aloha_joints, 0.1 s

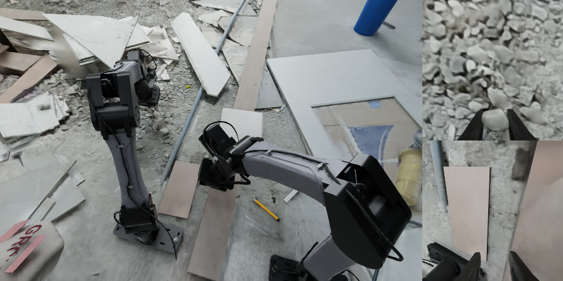R joints 57 94 62 -36 -10 52, 171 94 65, 4 40 -92, 12 -91 -39, 35. L joints 24 125 100 -45 7 13, 462 412 42, 34 3 -94, 15 -99 3, 29. Camera -128 -5 709, 57 16 -80, 27 -96 -1
[0.416, 2.175, 1.737, -0.789, 0.123, 0.226, 0.31, 0.995, 1.642, 1.075, -0.624, -0.170, 0.905, 0.38]

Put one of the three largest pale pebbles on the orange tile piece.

[0.370, 1.983, 1.498, -0.674, 0.107, 0.193, 0.05, 0.953, 1.559, 1.016, -0.720, -0.182, 0.695, 0.37]
